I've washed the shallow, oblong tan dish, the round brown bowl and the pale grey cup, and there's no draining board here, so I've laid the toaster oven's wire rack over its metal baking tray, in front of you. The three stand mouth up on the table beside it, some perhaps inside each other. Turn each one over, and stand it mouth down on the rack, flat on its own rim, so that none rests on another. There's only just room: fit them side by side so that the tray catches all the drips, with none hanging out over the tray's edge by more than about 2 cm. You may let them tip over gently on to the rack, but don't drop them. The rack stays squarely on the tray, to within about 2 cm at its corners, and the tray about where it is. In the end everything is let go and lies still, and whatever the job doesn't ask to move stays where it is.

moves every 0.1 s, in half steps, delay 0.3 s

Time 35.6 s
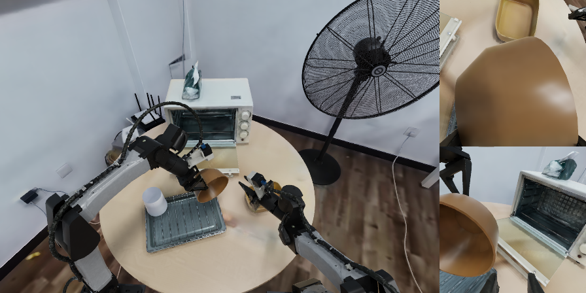C546 R516659361433510574571479567026 L480659360558581512540485410083

R571574509440522476500 L496524528560512526490
R569578512438520476500 L498520530560512526490
R571580509436520478500 L500516534562512526490
R571582507436520478500 L496516532562512526490
R570578505436518478500 L492518529562512526490
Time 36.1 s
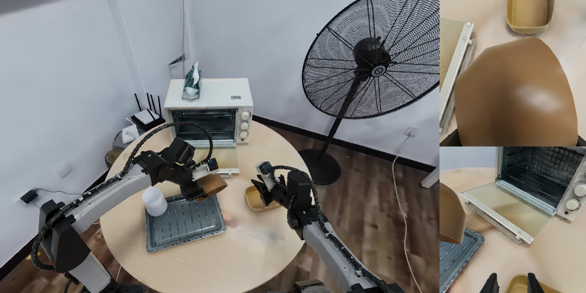C546 R528664366447537576578487561026 L480666360547583529530516406083

R568574504438518478500 L489516523562510526490
R568572502439516480500 L487510519564510524490
R568572500437516480505 L485508517564510524490
R568572498437516482505 L483506515566510522490
R568572496435514482500 L481506515566510522490
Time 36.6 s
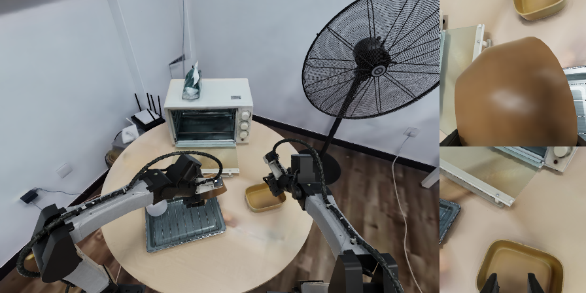C546 R540671372461563567584495554026 L480672361540579546515544412083

R567572490435514484500 L481508513566510522490
R565572490433512484500 L481510511563508520490
R563574486433512486500 L481512509563508518490
R559576482431510486500 L480520507559506516490
R557578476429510489500 L482524507557504512490
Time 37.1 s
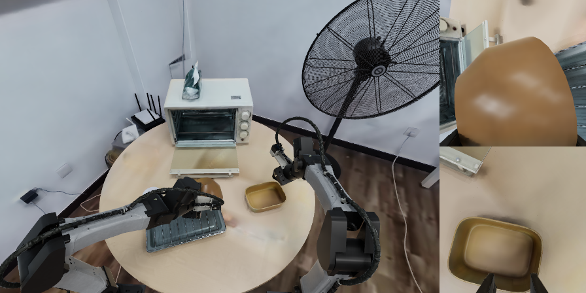C546 R554680380476586545590502544030 L476681358534566566494572431083

R546582467429508491500 L491526513544500505490
R533580458431506492500 L497526516534498500490
R521570451442504496500 L499520518524496496490
R511546447456504499500 L497520514518494497490
R507526447468502500500 L495518510514494495490
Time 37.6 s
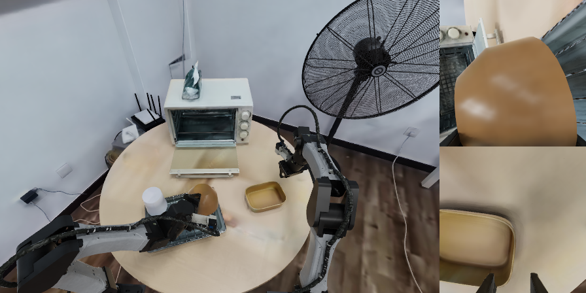C546 R564691387486597518593507536030 L473692356534552578480585452083

R505514456476502500500 L493522508512494497490
R504514464480502501500 L490524505508494499490
R504514468482502501500 L488522505508494499490
R504516468482502501500 L488518505508492499490
R502516472484502501500 L486520503506494502490
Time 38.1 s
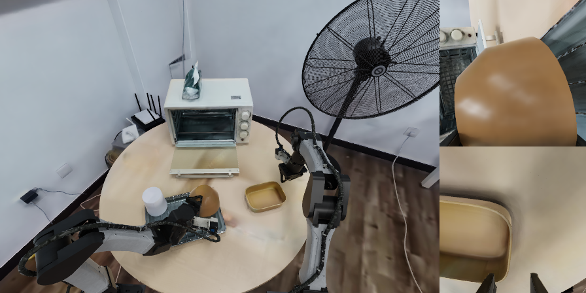C546 R566696385488599503593510534030 L474697357535547581481588457083

R503514480488502501500 L486522503506494502490
R501510488492502501500 L486522501506494502490
R500504494 L486518501504494502490
L486514501504494502490
L486510501504494502490
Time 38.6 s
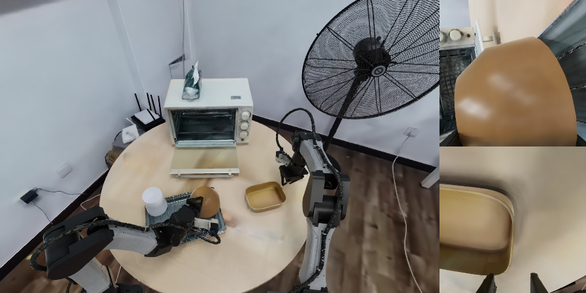C546 R566697381488599497594512533030 L475699358536546581481589458083

L484510501504494504490
L484510499504494504490
L484512499504494504490
L486510499502494504490
L492506501
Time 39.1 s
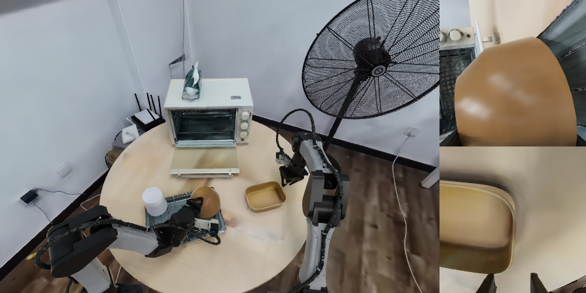C546 R566698380488599495594513532030 L475700358536545582482589459083

L494504500
L496504498
L498504498
L498504498
hold
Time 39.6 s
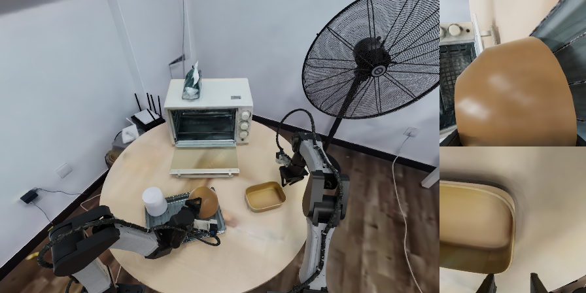C546 R566698380488599495594513532030 L473701358533544583482590460083

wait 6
R496530502500508500500 L500498498500500500514
R492560503500518500500 L500492498500500500510
R490578499500516500500 L497492492500500500509
R490578497500512502500 L495490488
R490560505504506500500 L493488480
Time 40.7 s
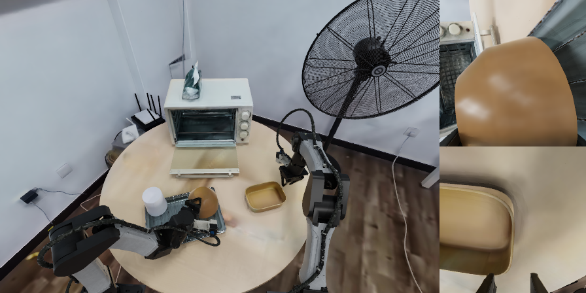C546 R566699381488599496594513530031 L473701358533544584482590460088

R491550509 L492482476
R488544505 L492478474
R488540501 L490478473502498494500
R490530497498500502481 L488474473497496492500
R492522495498500502481 L486472475495496490500
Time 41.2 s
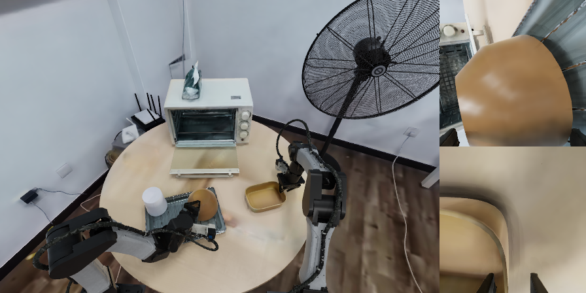C546 R566710380488599497596513524031 L471703354533546583479589459092

R492516493498498502478 L489464479489496485500
R491512491498498502488 L489462481485494483500
R491512489 L491462483481496483500
R491512489 L497462482477498483500
R491484489500496502500 L501458484475498482500
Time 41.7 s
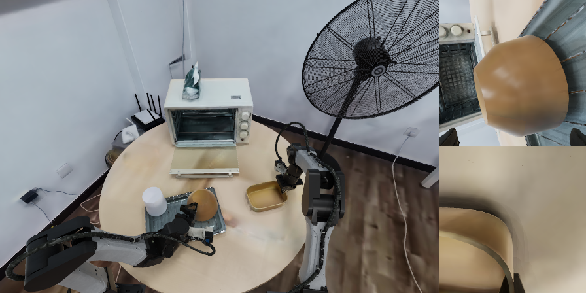C546 R566713381488599498596512523003 L470699350534545582483589459092

R491458491502496502498 L503452486475498480500
R489428491516488503498 L501450486473496478500
R490400493530480504498 L497450488471496478500
R484376495544474505498 L497450490469494478500
R483364509555470506498 L497448490469494478500
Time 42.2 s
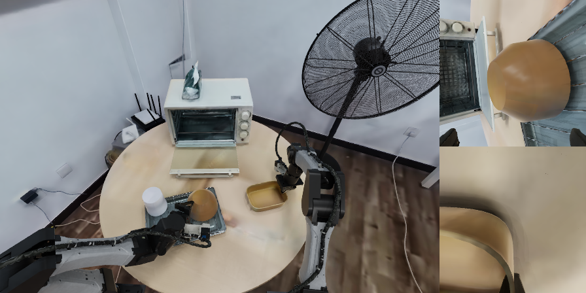C546 R566713381488599499596512524003 L468690346538550578493585448092

R479370515557470508498 L497448490469494478500
R475382516557468508498 L495446488468494476500
R471390512555468508498 L495446490468494476495
R467388512557468506498 L497444490468494476495
R461384513559468506498 L497442492468494476495
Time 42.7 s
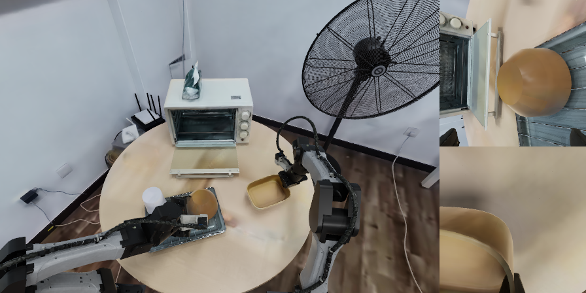C546 R563695379485597518592507539003 L468681346541557571506576435092

R455382513561468506498 L497442490468494476500
R447384511561468508498 L497440490468494476500
R439386512561468508498 L499440490468494476500
R429390511563466508498 L499440492470494476500
R424392509563468508498 L499442492469494478500
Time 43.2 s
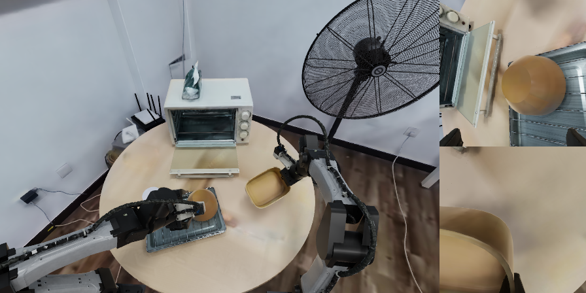C546 R559681378478589539585498552003 L467674346544563564517564425086

R420394507565468508498 L500448494469494480500
R418392507565468508498 L502450494467494480500
R414396508567468508498 L502452494467494480495
R412398506569470508498 L502452494467494480495
R410402504569470508499 L504450494467494480500
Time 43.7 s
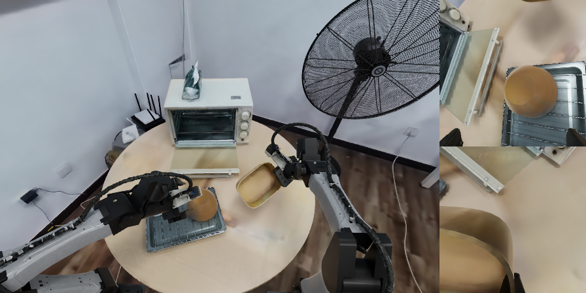C546 R547668377466574558576485563003 L467663347549566557529549418086

R408402504571472507498 L504450494467494480500
R408400504571472509498 L504450494467492478500
R408400502573472509498 L504452494467492478500
R410402502573474511498 L504452496467492480500
R410402498575474511498 L506452498467492480500
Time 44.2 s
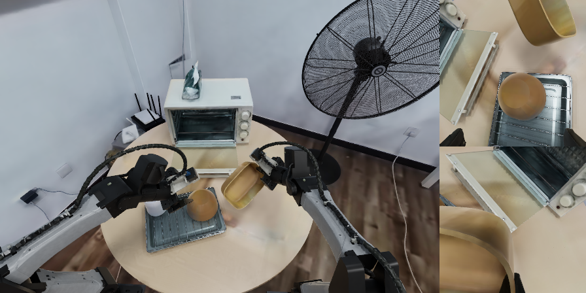C546 R529661375451553569563467570003 L468653349554570548539529413082

R416404497573476513498 L510456499467494482500
R428406499569480512499 L510464495469494482500
R442410502563484512498 L510470493473496486500
R464422504549492511499 L505478490481498489500
R470432502543494509499 L505482492483498489500
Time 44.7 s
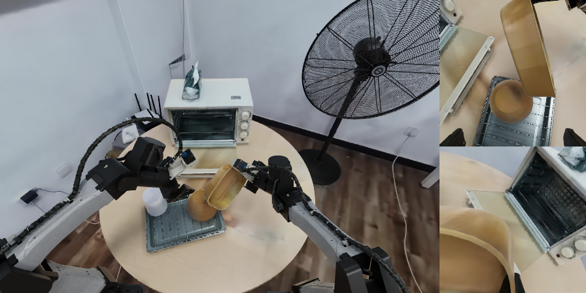C546 R511657373436531571552449569003 L470646352558571540547510412082

R474438500539494510498 L506486494485498489500
R474444498537494508499 L508486497487498491500
R478450497533496508499 L508484499489498491500
R480450497533496508499 L508482499491498491500
R482448497531496508499 L506480500491498491500
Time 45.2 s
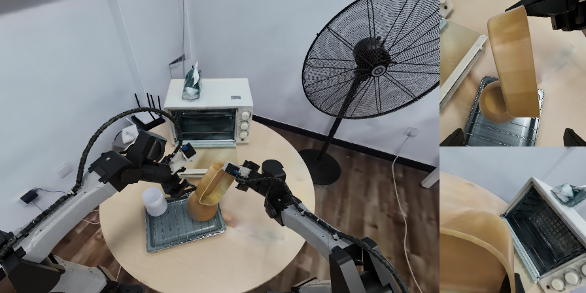C546 R503653374431517570549439563003 L471644352560572534550500413082

R484450497530496506499 L506480500493498490500
R484450497528496506499 L506480502493498490500
R488452497526498506499 L504482500493500492500
R494454496522500507499 L504480500495500492500
R498456496518500507499 L502480498498500494500
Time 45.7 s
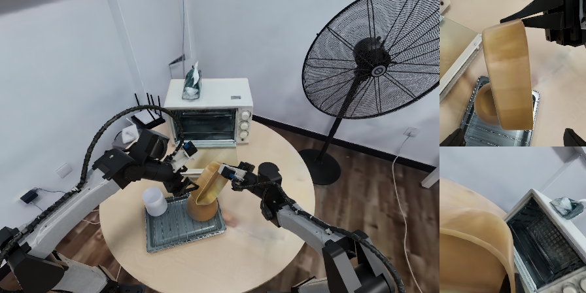C546 R498652373428510568547434559003 L472645353561573532552494415082

R500458498518500507499 L500480496498500494500
R500458498516500507499 L500480496498502494500
R502460498516502507499 L500480496500502494500
R502464498514502505499 L500484496
R502472498510500503499 L500492496
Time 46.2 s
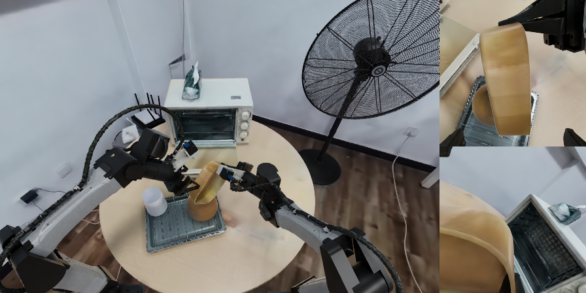C546 R497651373427508568546432558003 L473645353561573531552492415082

R502480496508500503499 L500496496
R502484498 L500494498
R502488498 L498496500
R502494498 L498496500
R502496498
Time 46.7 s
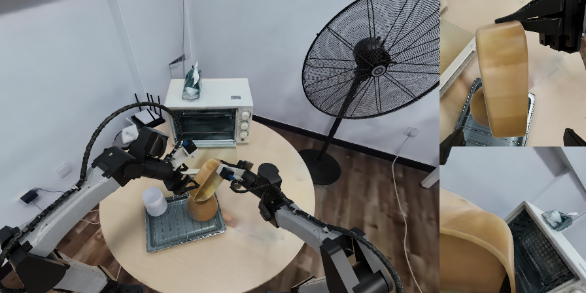C546 R497647373426502568548430553003 L473643353563571530551490415082

hold
hold
hold
hold
hold
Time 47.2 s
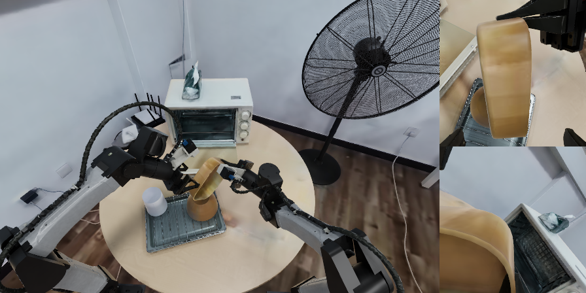C546 R497646373426500568548430552003 L473643353563571530551490415082

L505502508502498498500
L511506517502496496500
L522516525
L528528526
L524534523
L524542523
L523544521
L523542519
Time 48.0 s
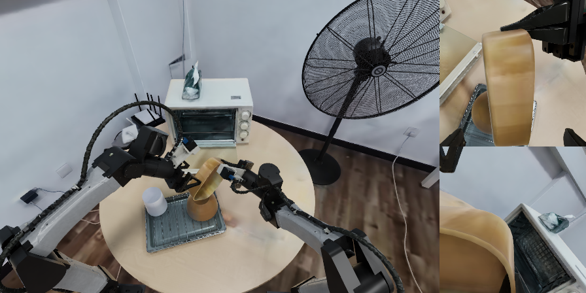C546 R497646373426500568548430552003 L474642355565569532552490415082

L521538515
L519538513
L517538513498500506500
L517540511496500506500
L517540511496500506500
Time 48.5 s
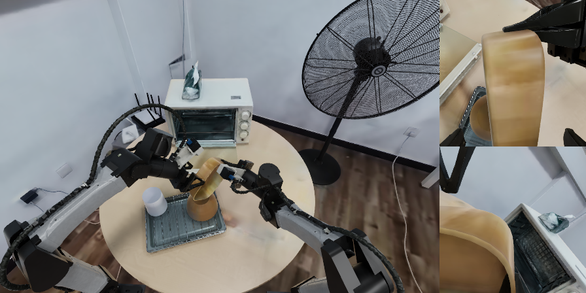C546 R497646373426500568548430552003 L477646357566568532552490416082

L517540509496500506500
L514536507496500506500
L512534507496498506500
L510532507496498506460
L508530507496498506460
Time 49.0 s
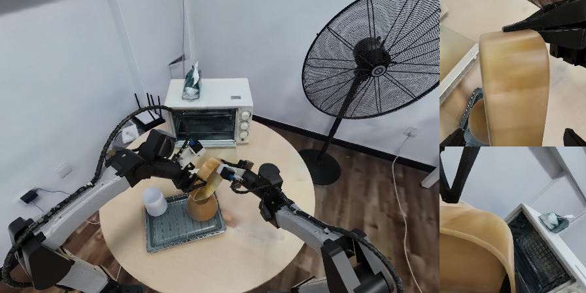C546 R497646373426500568548430552003 L478648358565569532552489415082

L508530507496500506475
L508530507496500506500
L508528503
R498492500 L506520500
R496486498 L504514498
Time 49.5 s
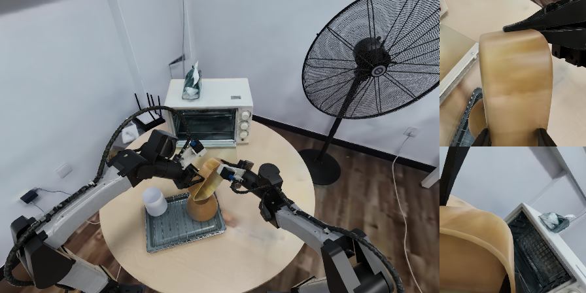C546 R497646373426500568548430552003 L479648358565569532553490416041

R496482498 L504510498
R496482498 L504510498
R496482498 L502510498
R494482496 L502508498
R494482496 L502508498
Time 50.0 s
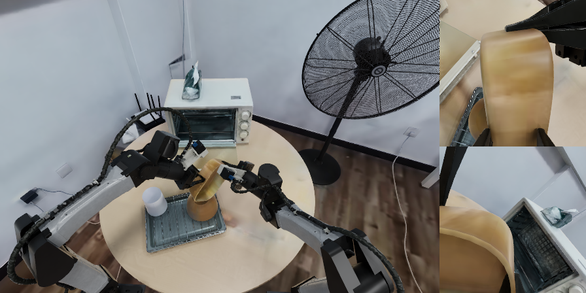C546 R498649373428503569548430553003 L479651359564570532553490416039

R494484496 L502508496
R494484496 L502508496
R494484496 L502508496
R494484496 L500508496
R494484496 L500508498
R496484496 L500506496
R496484498 L500508496
R496484498 L500506496
R496484498 L500506498
R496486498 L500506496
R496486498 L500506496
R496486498 L500506496
R496486496 L502506496
R496486496 L502506496
R496486496 L500506496
R496486496 L502506496
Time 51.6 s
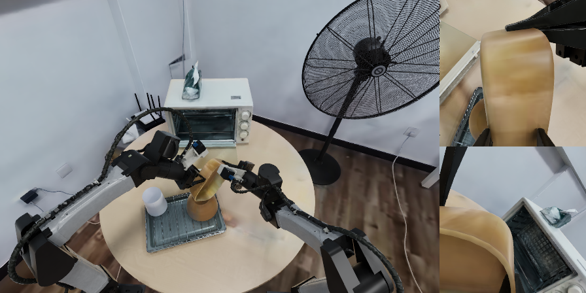C546 R498649374428503569548430553003 L479651359564570532553490416039

R496488496 L502506496
R496488498 L502506496
R496488498 L500506496
R498488498 L502508496
R498488498 L502506496
R496488498 L502506496
R498488498 L502506496
R498488498 L502506496
R498488498 L493498490498500502540
R498488498 L487490487498500502540
R498490498 L489490487498502500525
R521542515489510487498 L486478493
R530586526479516479498 L486478499
R530584524479516479498 L488482503
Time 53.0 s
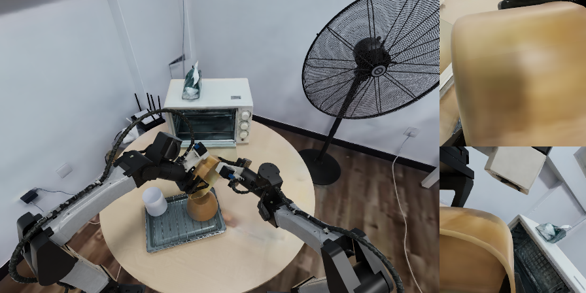C546 R494639371423491563550430551003 L480653358563572530553490416078

R523584521479516479498 L490484505
R515578517479512481498 L495482508506496496500
R509568513479508483498 L499478510508496495500
R505556510481504487498 L499470512510496493500
R502546506481502491498 L495464514510496493500
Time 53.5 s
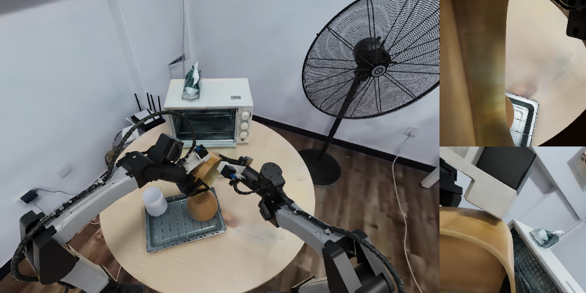C546 R495638371424489564551429548003 L480655357562573528552488415081

R498538502486500493498 L491460515511496491500
R498528500488500495498 L491458515511496491500
R498516500494500498498 L491456515511496491500
R498508498 L491456515511496491500
L493458510511496491500
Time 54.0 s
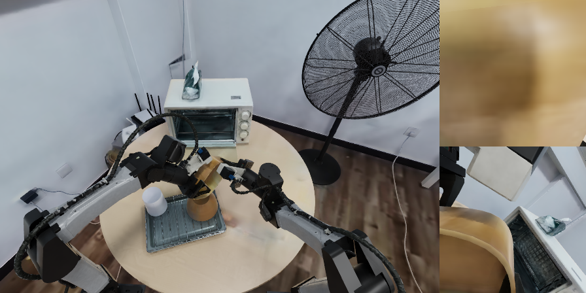C546 R497644373426498568549429550003 L481657357561575526552487415081

R496498498 L493460510510496493500
R496496500 L494462506510496493500
R498496500 L494468504508498495500
R498496500 L496480502
R498496500 L498494502
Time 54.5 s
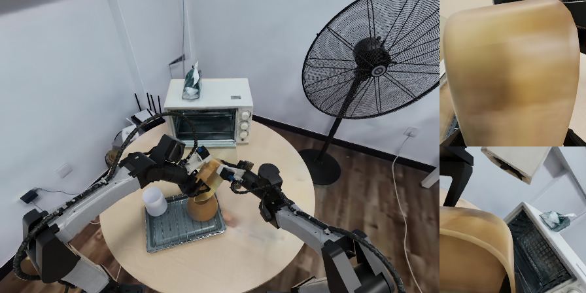C546 R497647373427501568548429553003 L481656358562573528552488415081

R498496500 L498504502
R500496502 L498510500
L498510500
L498510500
L500508500
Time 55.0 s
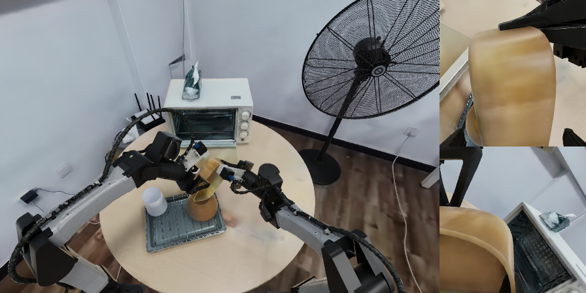C546 R497647373427501568548429552003 L480651358564570531552490415081

L500508498
L500508500
L500508500
L500506500
L500506500
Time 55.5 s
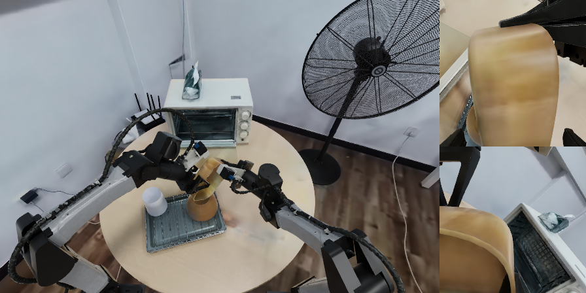C546 R497646373427500568548430552003 L480651358564571531552490415081

L502506500498500500460
L502504500498500500460
L502504500500500500476
L502504502500500500488
L502504500500500500488
